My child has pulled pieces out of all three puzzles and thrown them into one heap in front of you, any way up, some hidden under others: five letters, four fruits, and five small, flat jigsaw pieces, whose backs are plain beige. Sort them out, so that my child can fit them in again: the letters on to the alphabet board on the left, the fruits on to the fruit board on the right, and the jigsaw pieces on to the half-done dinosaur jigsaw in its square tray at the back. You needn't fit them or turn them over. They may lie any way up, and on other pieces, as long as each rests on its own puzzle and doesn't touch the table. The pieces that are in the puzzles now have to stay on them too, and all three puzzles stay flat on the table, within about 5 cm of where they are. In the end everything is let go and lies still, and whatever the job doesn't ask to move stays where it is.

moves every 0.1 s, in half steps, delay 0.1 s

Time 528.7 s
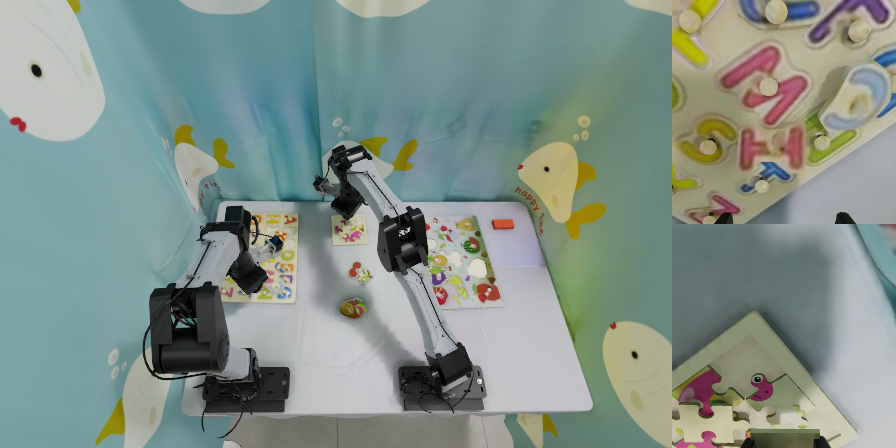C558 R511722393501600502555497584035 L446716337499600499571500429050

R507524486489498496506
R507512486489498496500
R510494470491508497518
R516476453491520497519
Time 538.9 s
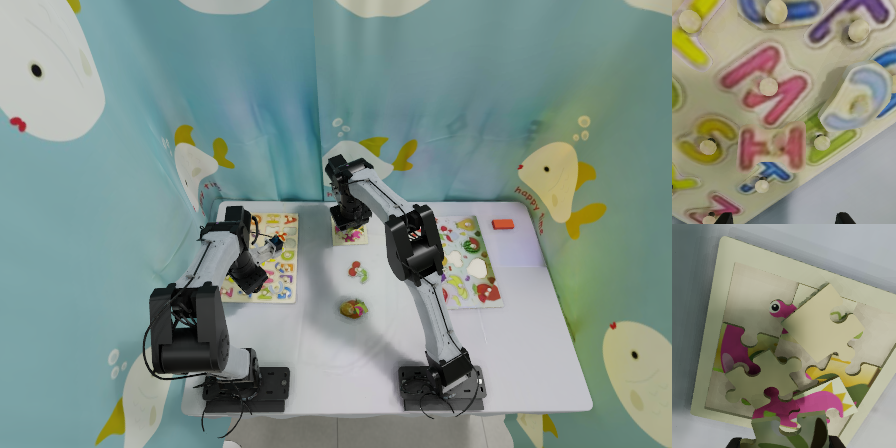C558 R511721381500600499593500536043 L446716337499600499571500429050

R505530491491500497506
R505518491491500497500
R508496477492512497476
R512472464494526498477
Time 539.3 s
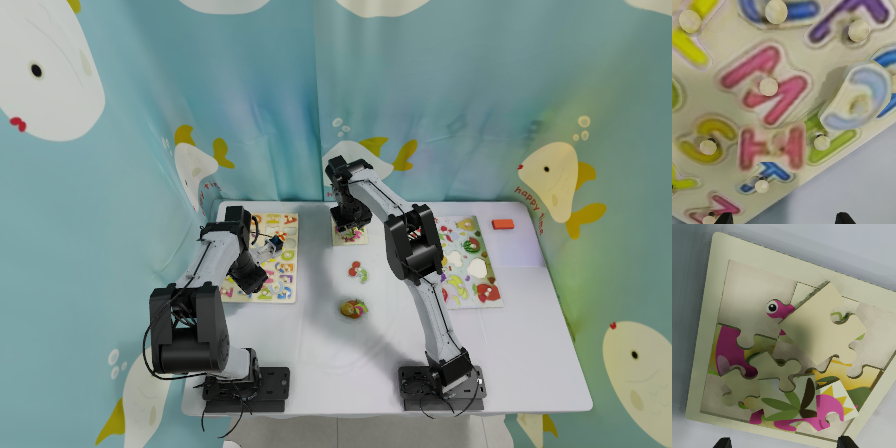C558 R512722380501600498593500536039 L446716337499600499571500429050

R515466444496538499487
R519458426498546499500
R516462423502550501500
R510474429506552502500
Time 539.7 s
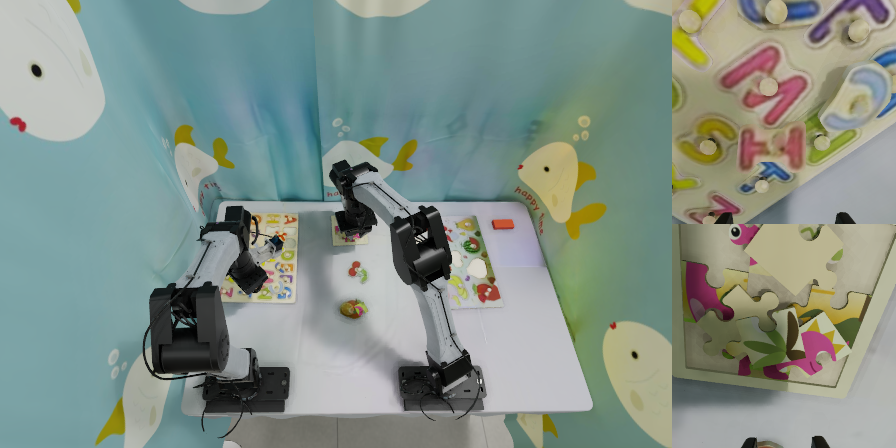C558 R517718371503600494598498518026 L446716337499600499571500429050

R497490453506538502500
R495498458506536502500
R496498463506534502500
R500498456506534502500
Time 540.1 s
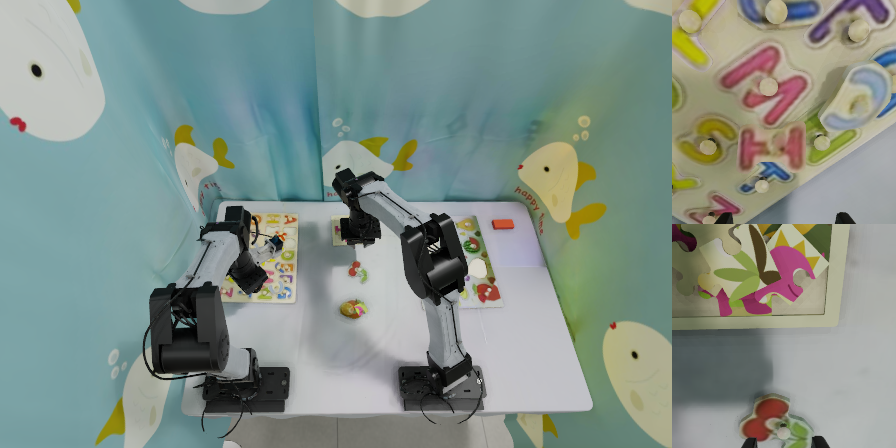C558 R518717362502600495600497499026 L446716337499600499571500429050

R496492469506526502500
R495492477506522502500
R495494479506520502500
R498498474502518501500
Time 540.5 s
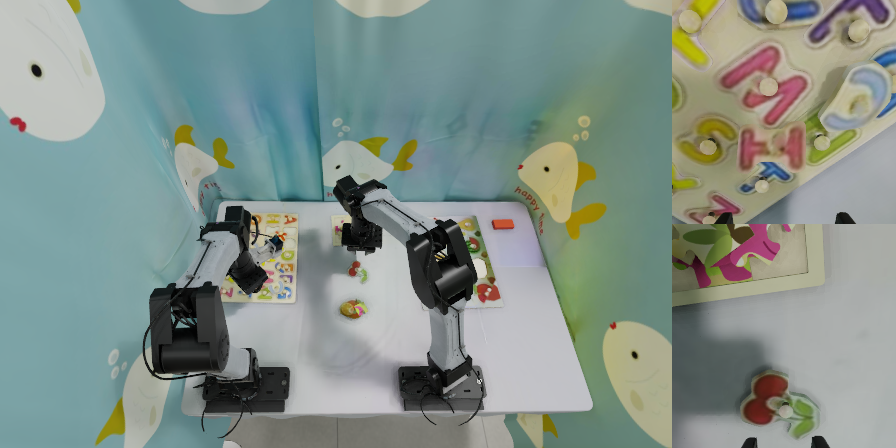C558 R518716358502600496599498489026 L446716337499600499571500429050

R498496474502518501500
R497496478504516501500
R500498477504516501500
R500498475502514501500
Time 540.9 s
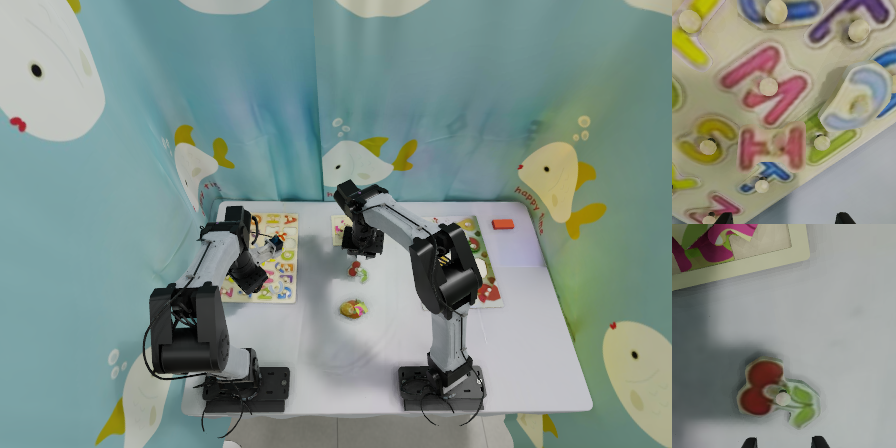C558 R519716355501600497599498483026 L446716337499600499571500429050

R498496482502512501500
R498496489502508501500
R497498490502506501500
R497498490
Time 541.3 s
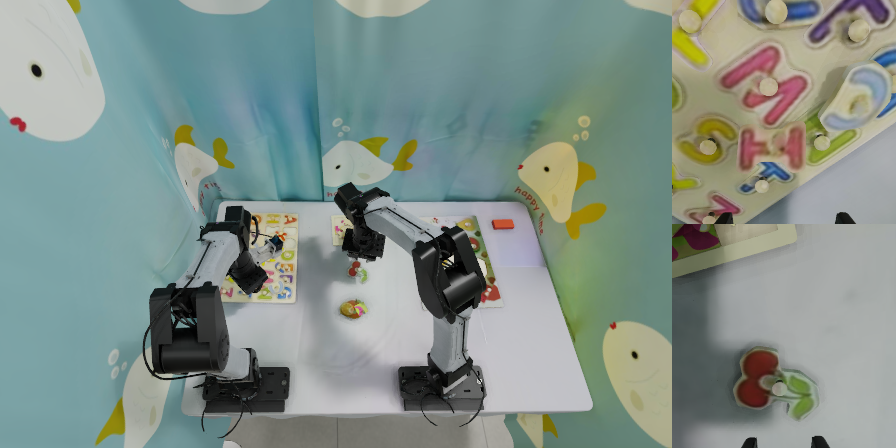C558 R519716354501600497598498479026 L446716337499600499571500429050

R497498490
R497498490
R498498493
hold
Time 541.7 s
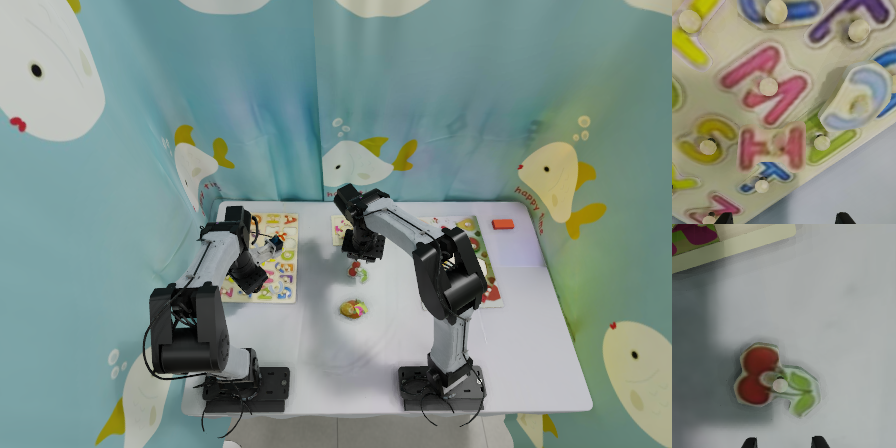C558 R518716353501600498598499478026 L446716337499600499571500429050

hold
hold
hold
R501530496
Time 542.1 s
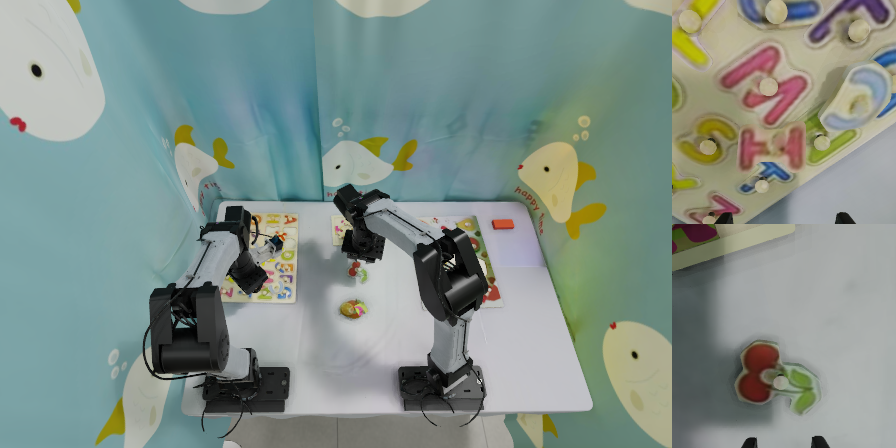C558 R518716353501600498597499478026 L446716337499600499571500429050

R500558494
R500570494
R495564502
R492552512
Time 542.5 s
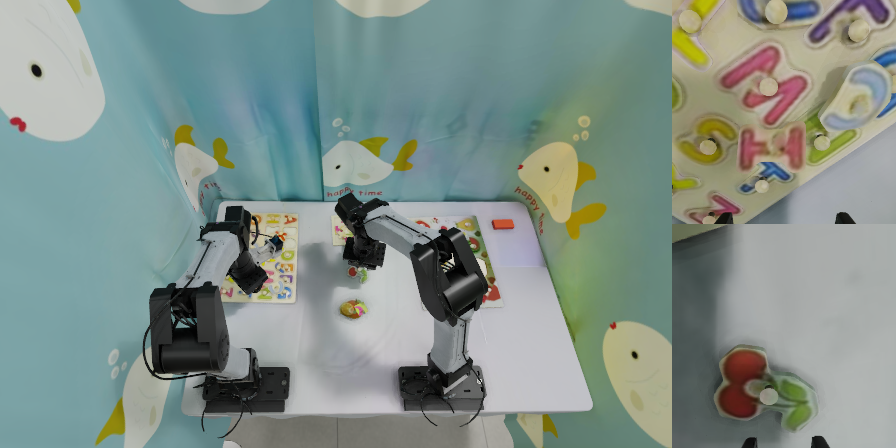C558 R519723351501600498597499478026 L446716337499600499571500429050

R494546511
R496538507
R499532504
R499526502
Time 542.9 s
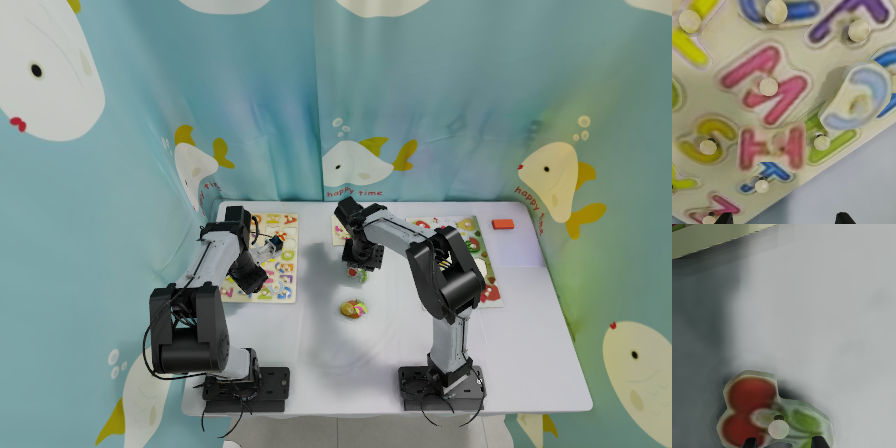C558 R518726352500600500597501478026 L446716337499600499571500429050

R501524498
R503522497495498496500
R504522495495498496500
R504520495495498496479
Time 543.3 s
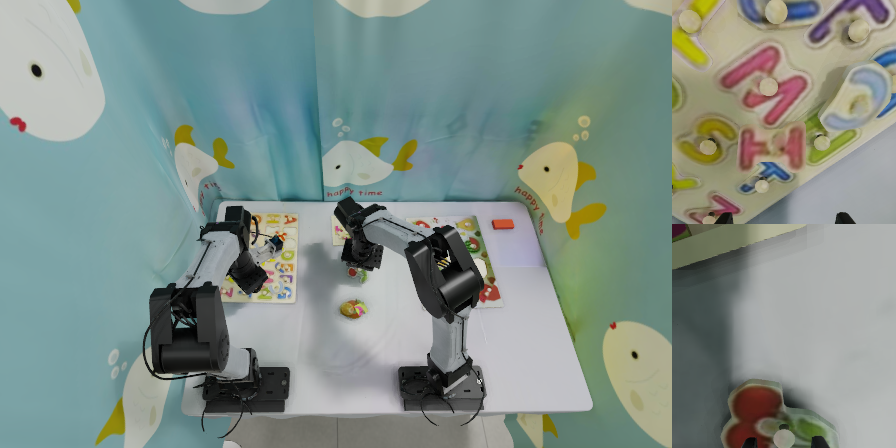C558 R518727353500600500597500478026 L446716337499600499571500429050

R501512496496498499479
R500506500498498499491
R500504500
R499494502
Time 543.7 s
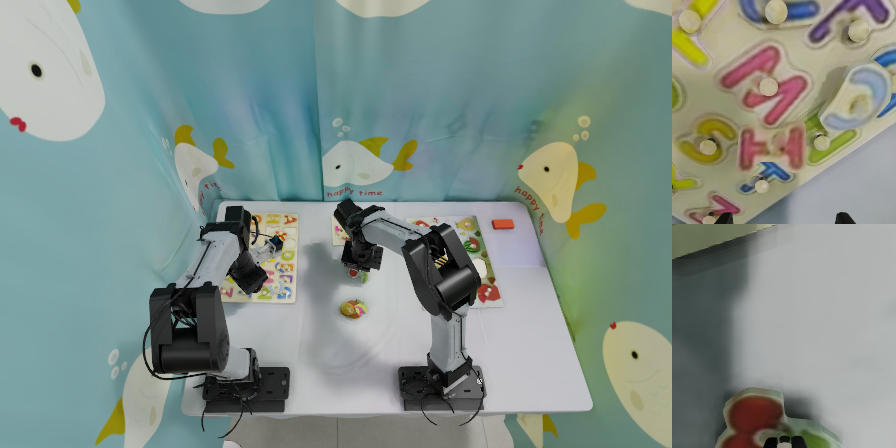C558 R518728352501600499597499478008 L446716337499600499571500429050

R499484504
R501462504
R503442503
R517424506
R532412505
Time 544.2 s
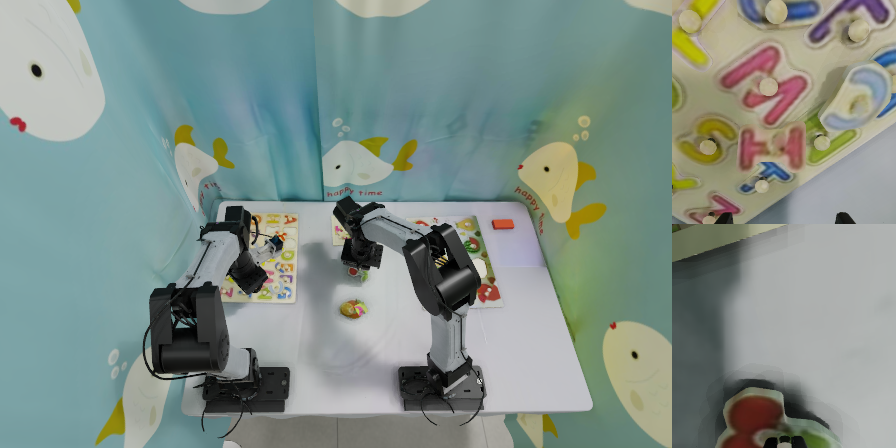C558 R518725352501600497597498478008 L446716337499600499571500429050

R530424504
R521440505
R510462501
R506472500
